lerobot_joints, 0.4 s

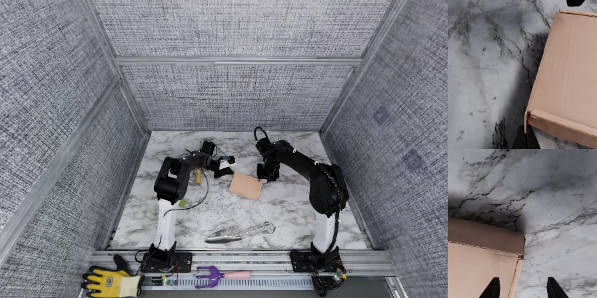R joints 25 115 92 -65 -4 32, 345 -127 69, 0 7 -100, -13 -99 -7, 42. L joints -18 128 85 -24 51 63, 408 31 34, 0 -82 -58, -100 3 -4, 2. Camera -124 72 881, 64 0 -77, 0 -100 0
{"right_j1.pos": 25.2, "right_j2.pos": 114.9, "right_j3.pos": 92.1, "right_j4.pos": -65.0, "right_j5.pos": -4.1, "right_j6.pos": 32.4, "right_grip.pos": 45, "left_j1.pos": -18.1, "left_j2.pos": 128.1, "left_j3.pos": 85.1, "left_j4.pos": -23.8, "left_j5.pos": 50.9, "left_j6.pos": 63.3, "left_grip.pos": 2}

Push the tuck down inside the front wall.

{"right_j1.pos": 25.2, "right_j2.pos": 114.9, "right_j3.pos": 92.1, "right_j4.pos": -65.0, "right_j5.pos": -4.1, "right_j6.pos": 32.4, "right_grip.pos": 45, "left_j1.pos": -17.6, "left_j2.pos": 129.0, "left_j3.pos": 85.6, "left_j4.pos": -23.5, "left_j5.pos": 52.1, "left_j6.pos": 65.1, "left_grip.pos": 0}
